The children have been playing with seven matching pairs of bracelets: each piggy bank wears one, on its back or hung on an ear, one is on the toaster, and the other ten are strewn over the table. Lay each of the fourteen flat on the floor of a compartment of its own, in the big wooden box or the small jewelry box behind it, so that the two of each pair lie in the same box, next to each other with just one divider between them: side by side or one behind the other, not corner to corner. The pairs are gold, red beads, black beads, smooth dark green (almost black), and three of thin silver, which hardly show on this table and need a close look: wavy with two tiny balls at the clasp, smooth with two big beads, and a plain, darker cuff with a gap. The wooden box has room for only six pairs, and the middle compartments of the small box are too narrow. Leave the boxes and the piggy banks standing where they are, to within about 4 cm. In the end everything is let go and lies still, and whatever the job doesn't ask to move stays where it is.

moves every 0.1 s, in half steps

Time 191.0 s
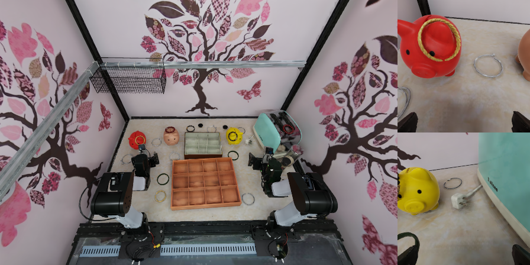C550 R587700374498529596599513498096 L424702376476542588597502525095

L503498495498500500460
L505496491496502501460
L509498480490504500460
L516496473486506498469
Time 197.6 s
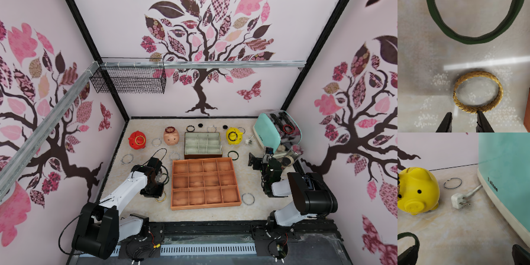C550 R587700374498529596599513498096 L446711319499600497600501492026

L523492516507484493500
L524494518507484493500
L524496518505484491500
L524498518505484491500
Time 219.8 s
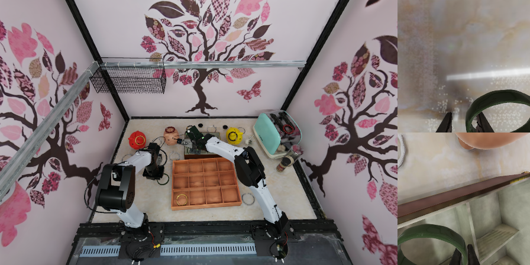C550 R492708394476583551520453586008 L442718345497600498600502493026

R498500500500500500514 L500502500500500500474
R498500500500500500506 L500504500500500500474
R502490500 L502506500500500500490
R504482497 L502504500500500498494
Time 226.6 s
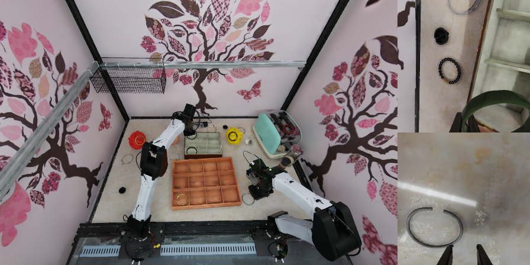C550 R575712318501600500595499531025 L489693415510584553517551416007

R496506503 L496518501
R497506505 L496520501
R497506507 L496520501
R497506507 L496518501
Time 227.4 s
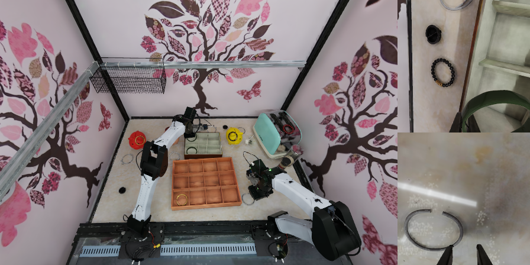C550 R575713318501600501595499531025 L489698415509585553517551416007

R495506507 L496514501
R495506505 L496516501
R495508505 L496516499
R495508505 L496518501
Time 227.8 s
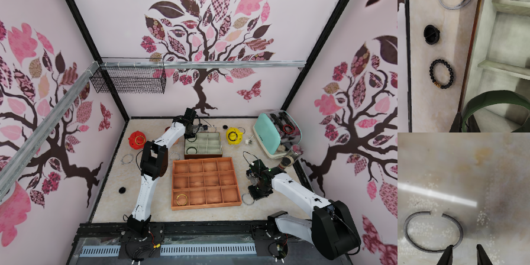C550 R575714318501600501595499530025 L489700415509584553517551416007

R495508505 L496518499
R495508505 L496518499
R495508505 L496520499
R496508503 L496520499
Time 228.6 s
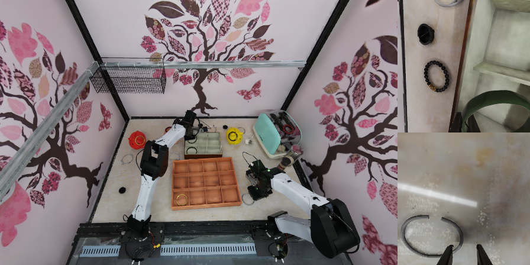C550 R575715318501600501595499530025 L489704415509584554517552416007

R496508503 L494528499
R496508503 L493530497
R497508505 L493532497
R495508505 L493534497
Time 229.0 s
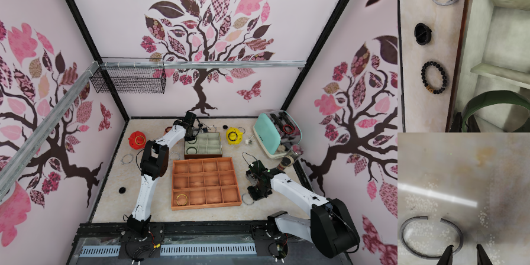C550 R575716318501600501595499530025 L489706415509584554517552416007

R495510505 L493530497
R497510505 L493528497
R497510505 L495522497
R495510505 L495520497
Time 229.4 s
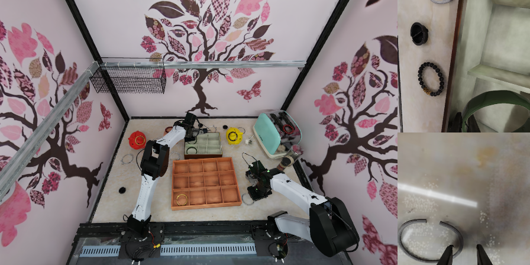C550 R575717318501600500595499530025 L489707416509584554517552417007

R495510505 L493518497
R495508505 L493518495
R497512505 L493518495
R497518505 L493518495
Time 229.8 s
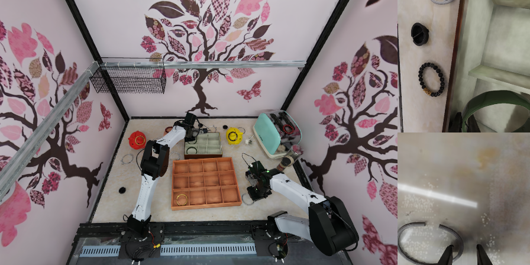C550 R575718318501600501595499530025 L489707416510583554517552417007

R496518503 L493518495
R495518505 L493518495
R500500500500500500500 L500500500500500500494
hold
R500498500
hold
R498502502502500500474 L500500500500500500514
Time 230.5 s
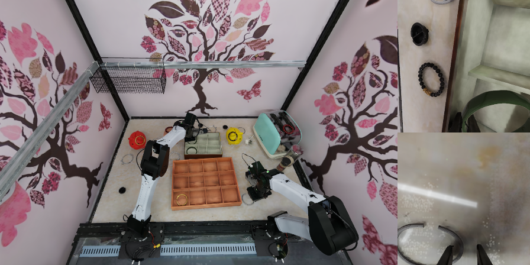C550 R575718318501600501595499530018 L489707416509583554517552417008

R498504502502500500474 L500500500500500500506
R496506503500500502490 L500492498
R498506500500498500495 L497484494498500500500
R500494498498498500495 L497460494
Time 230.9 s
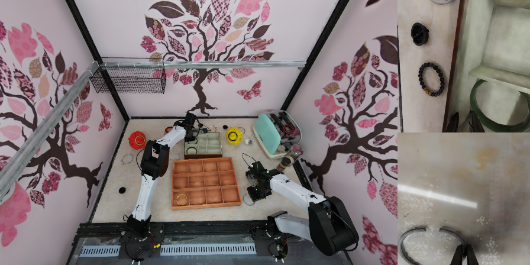C550 R575718318501600501596499530006 L489707416509584554517552417013

R499484494498498500495 L497436494
R501466494 L495414485499494496500
R501448496500500500495 L490406469497490492500
R512428510502514500495 L471410438485470484500
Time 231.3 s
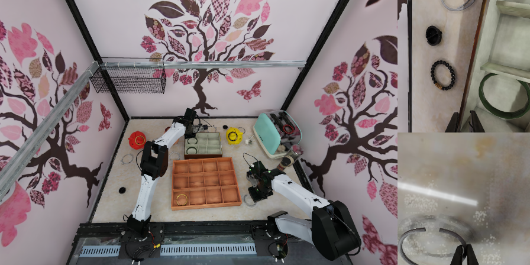C550 R575714317501600500596499529006 L489699415509584553520551416013

R522416519502526500495 L455398419479454473500
R520398531503536495495 L436398404475432464500
R511386537505538493495 L420414394469418461500
R478386547509528492495 L403452389460408460500
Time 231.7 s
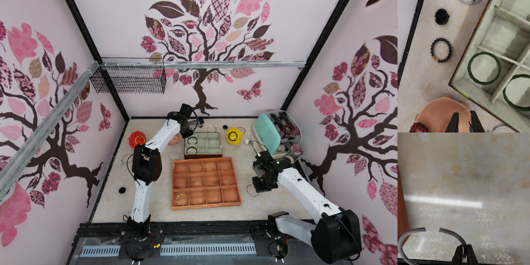C550 R576698324500600506599499512006 L483685404508588548549538422013

R456396548508520490495 L394484393457402463500
R423428546506512491495 L394508395453398466500
R405450549508510490495 L401512400456394467500
R401484548506510489495 L410512406458392469500
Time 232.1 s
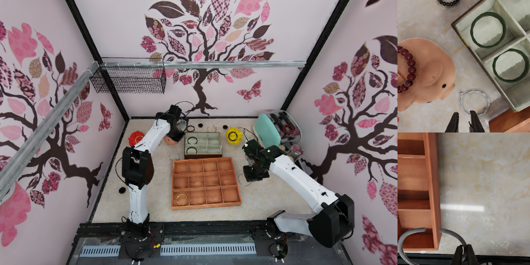C550 R563687331503600509599496511006 L468686392503595531585514449013

R405506549506512489495 L415514409461392472500
R427526545504514487495 L424520416463392476500
R439536543506514489495 L431526419464392478500
R456538540506514489495 L442532427464394482500
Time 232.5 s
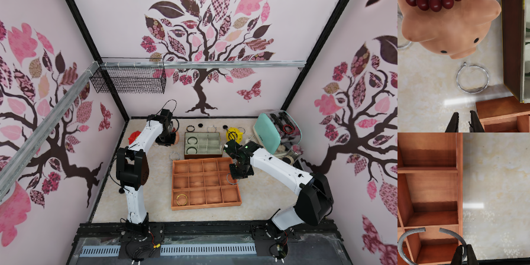C550 R551692335509599505599490508006 L457691383501599514600499496013

R466536537506512489495 L452536435467396484500
R475530533505508491495 L466540445469404487500
R481526530505506491495 L477550451470410489500
R488518524505504493495 L493558461470420493500
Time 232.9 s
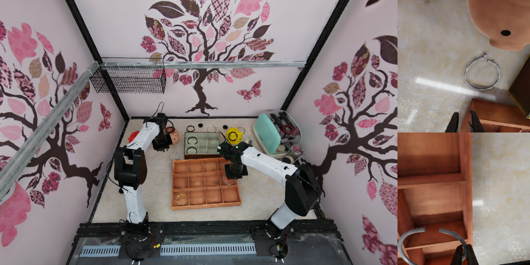C550 R548698336514599501599486503006 L453697379504600504592495539013

R489510520505502495495 L503568469469428495500
R491502518508500497495 L514572475471440497500
R493500517508498497495 L521566480473450499500
R493500517508498497495 L524548484480464500500
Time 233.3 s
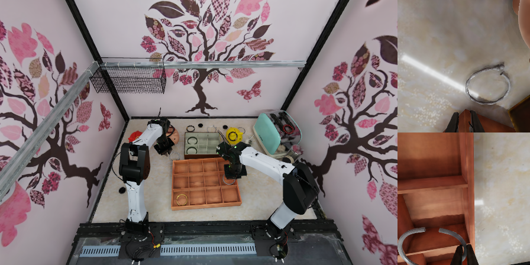C550 R548699337515599501599485502006 L454707378506600494578499563013

R495500515506498497495 L526536485484474501500
R495500515506498497495 L516520489488482502500
R495500515506498497495 L508510490492488501500
R495500515506498497495 L500504490492492501500
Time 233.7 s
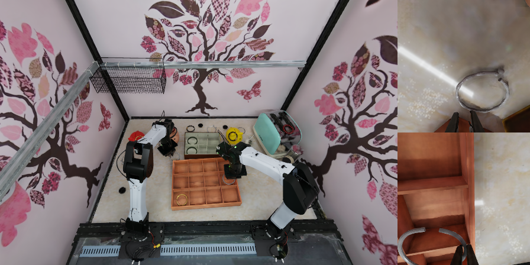C550 R548699337515599502599485502006 L458711378507599492573500568013

R495500515506498497495 L496502487492494501500
R495500515505498495495 L495502485492494501500
R494498513506498497495 L495502483492496503500
R496498511 L493502483492496503500
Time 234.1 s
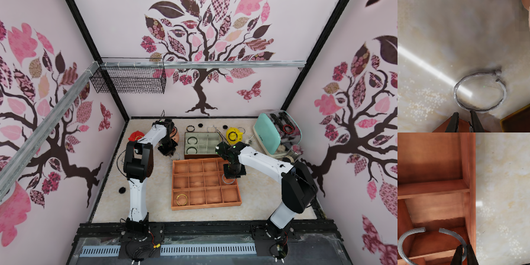C550 R547700338516599502599484502006 L458711379508599492573500568013

R497496509 L493502483492496503500
R497496507 L495502483492496501500
R497496507 L495502483492496501500
R497496507 L495502483492496501500
R497496507 L493502483492496503500
R497496507 L493502483492496503500
R499498504 L493502483492496503500
L495502483492498501500
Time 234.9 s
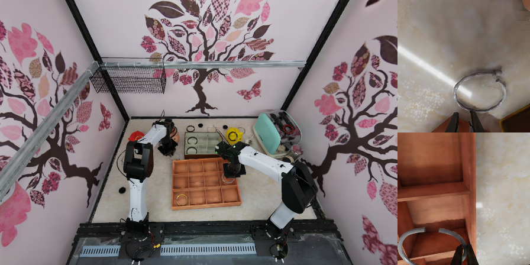C550 R547699339516599504599484502006 L458711379508599492572500569013

L495502483492498501500
L495502483492498501500
L493502483492498503500
L493502483492498503500
L493502483492498503500
L495502483492498501500
L495502483492498501500
L495502483492498501500
L495502485494498501500
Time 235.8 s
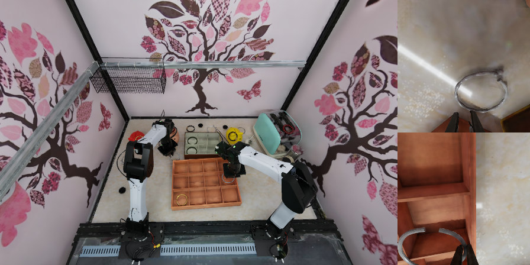C550 R547699339516599504599484502006 L458711378508599491572501569013

L495502485494498501500
L495502485494498503500
L494502487494498503500
R498506502498498498495 L493504485494498503513
R497510505 L495504485494500501513
R495510505 L495504485494500501508
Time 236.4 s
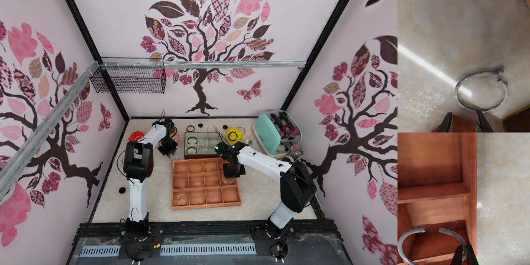C550 R547701339517599503599483503006 L458711378508599491572501569025

R495510507498498500495 L495506485494500501500
R495510507 L495508485494500501500
R495510507498496500495 L495508485494500501500
R497512505 L493510483494500503500
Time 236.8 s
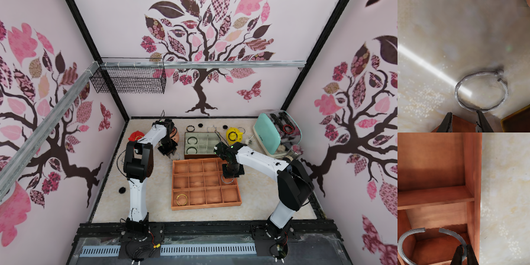C550 R547702340517598503598483503006 L458711378508599491572501569025

R498516502 L493512483494500503500
R498514502 L493514483494502503500
R500518500 L495514483
R503522495 L495514483
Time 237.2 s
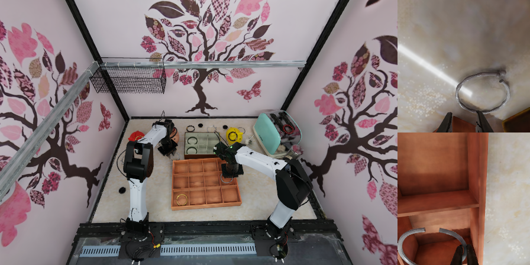C550 R546704341517599504599483503006 L458712378507599491572501569025

R505522495 L495514483
R503522495 L495512485
R503524495 L495512485
R503522495 L495512485
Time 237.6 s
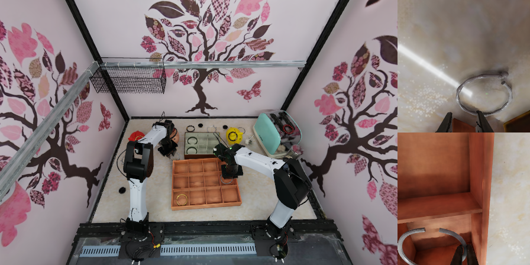C550 R546706340517599503599483503006 L458713378507599491572501569025

R503522495 L493514483
R501522496 L493514485496504503500
R503522495 L493512485
R503524493 L493512485
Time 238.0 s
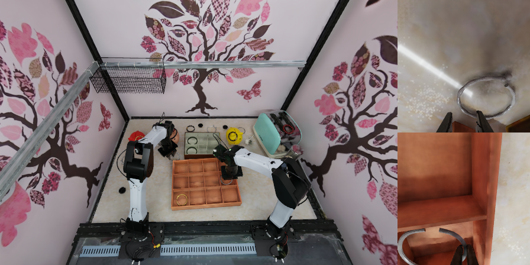C550 R546709340517599503599483503006 L458714378507599491572501569025

R503524495 L493512485
R503522495 L495512485
R503522495 L495512485
R503522495 L494512487
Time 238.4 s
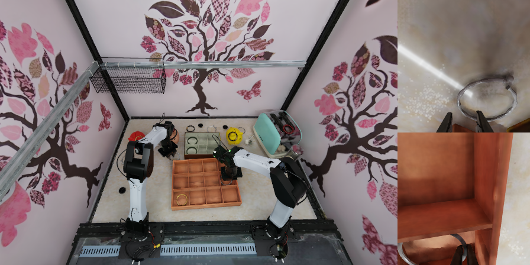C550 R546711340517599503599483503006 L458714378507599491572501569025

R503520495 L495512485
R503518493 L493514485494502503500
R503518493 L495516485494502503500
R503514493 L495518485494502503500
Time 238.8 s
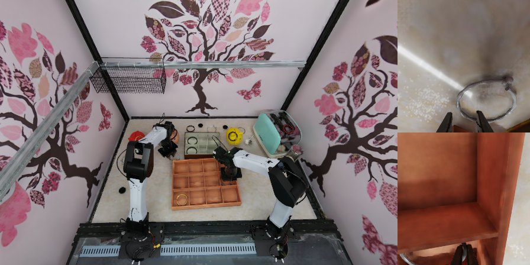C550 R546713341517599503599483503006 L458715378508599491572500569025

R505512493 L493520485494502503500
R505508493 L493522483494502503500
R505508493 L493522483494502503500
R505506493 L495524483494502503500
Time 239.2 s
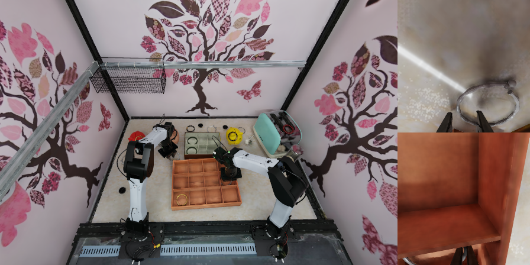C550 R546714341516599504599483503006 L458716378508599492572500569025

R505506491 L495528485494502503500
R505506491 L495526485494502503500
R505506491 L495528485494502503500
R505506491 L495528485494502503500
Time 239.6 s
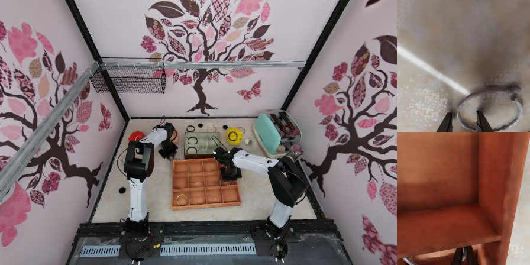C550 R546714341517599504599483503006 L458718378507599491572500569025

R500500500500500500495 L500500500500500500500
R500500500 L500500500
L500498500
hold
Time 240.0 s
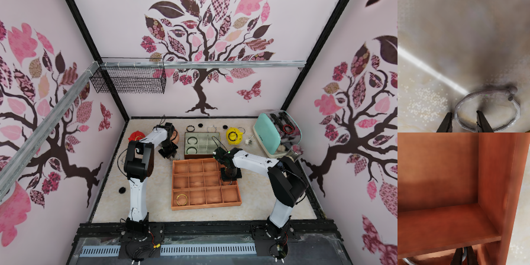C550 R546714340517599504599483503006 L458718378508599492572500569025

hold
L499502496
L499502496
R500500500500500500514 L499506496498500500475
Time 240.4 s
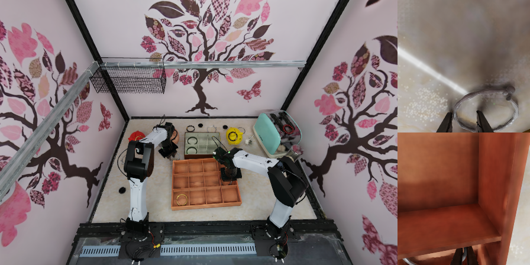C550 R546714341517599504599483503007 L458717379508599492572500569018

R500500500500500500507 L499510496500500500475
R502490498 L499510496500500500490
R503480495498500498500 L499510494
R505460495 L499490492
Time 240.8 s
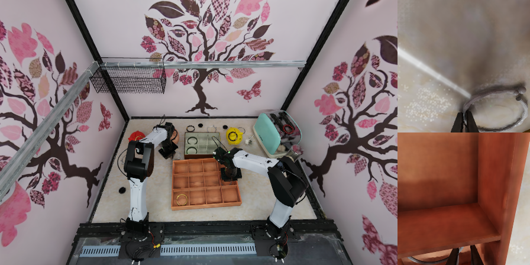C550 R546713340517598503598483503013 L458717379508599493572499569005

R505440495 L499470492
R502424500 L497444492506500499496
R502416500 L495420495514500498496
R521410506503506504500 L488394476518504499496
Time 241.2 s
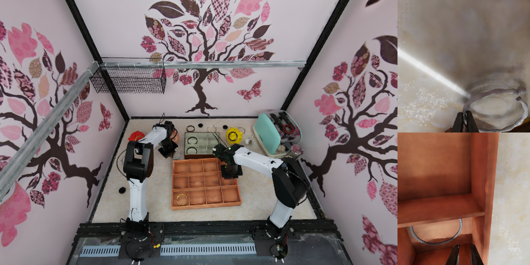C550 R546706341517598503598483503013 L458713379508600495572497569005

R543408513503510506500 L480374457520506500496
R574402530505520507500 L482372424507518507496
R597396546506526509500 L488380399492530514496
R610394560508528511500 L509412379479546520496
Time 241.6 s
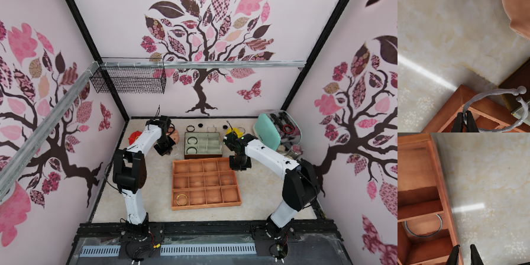C550 R557693348515599505598486490013 L458694371507600501578494563005

R613396565510528512500 L527432367472560523496
R615402567514524512500 L538458367476566523496
R616404569518522511500 L537476374481566522496
R616412571520518509500 L525498388491560518496
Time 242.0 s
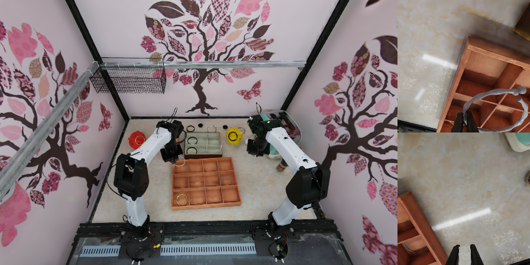C550 R577678361512599512595493471013 L468690353496599489594507534005

R617420577522516508500 L517514400495554515496
R620434582523512504500 L506524422500542510496
R621442586525510504500 L504528442505536505496
R619448585524506500500 L497528458507526503496
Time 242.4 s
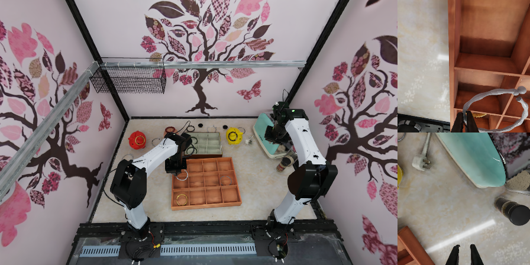C550 R598667374513597523591498459013 L471696339489598486598513512005

R614450583526504497500 L492526469507520503496
R607458579526500495500 L491518481505512503496
R600466574526500495500 L487512486503508504496
R591474569523498494500 L488502492503504504496
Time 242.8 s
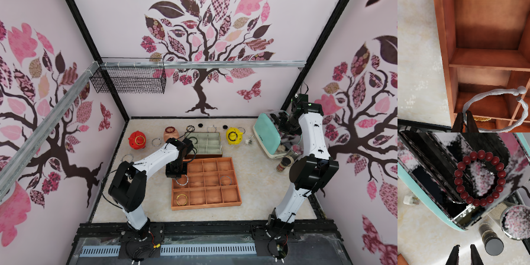C550 R616663385517593531589499454013 L472699336487598487599514507005

R585478566521498494500 L486498492503504504496
R573484558519496495500 L486496492
R566488551517496495500 L486496492
R554492541513496496500 L488496490
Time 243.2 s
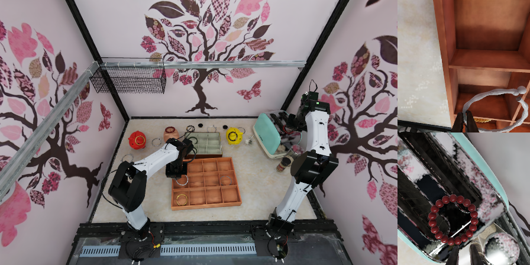C550 R628663391520591535588498453013 L472700337487598487599514506005

R545494537513498496500 L488496490
R530496529512498498500 L488496490
R520496521510498500500 L486494490
R513494518508498501500 L486494490
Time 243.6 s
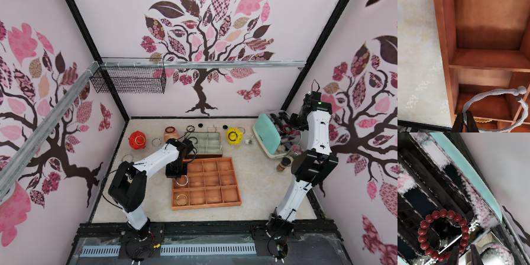C550 R632664393522591537588498453013 L471700336487598487599514506005

R511496516508498501500 L488494492
R511494516508498501500 L491494494
R511490516508498501500 L491494494
R511492514508498501500 L491494494
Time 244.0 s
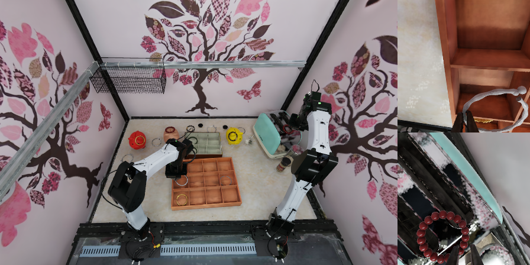C550 R632664393521591536589497454013 L471700336486598487599515506005

R511490514508498501500 L491494494
R508490513508498501500 L491494494
R508490513508500501500 L493494495
R508490513508500501500 L495496497
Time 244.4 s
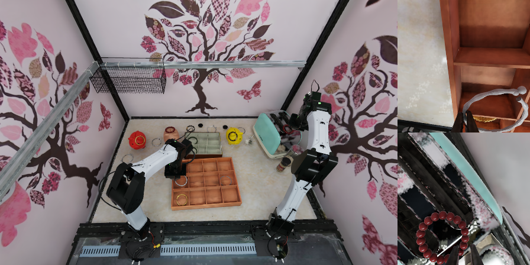C550 R632664393521591536589497454013 L470699336486598488599515505005

R509490515508500501500 L497498496
R508490513508500501500 L497500496
R509490515508500501500 L497500496
R509490515509498503500 L497500496
R509490515509498503500 L497500496
R508490513508500501500 L497500496
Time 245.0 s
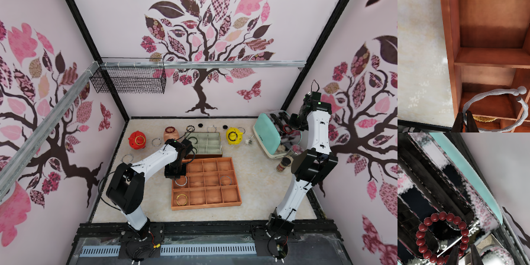C550 R632664394521591536589497454013 L470699336486598488599515505005

R508488513508500501500 L497500496
R508488513508500501500
R508488513508500501500
R506488513508500501500
R506488513508500501500
R506488513509500503500
R506488513509500503500
R506488513509500503500
R506490513508500501500
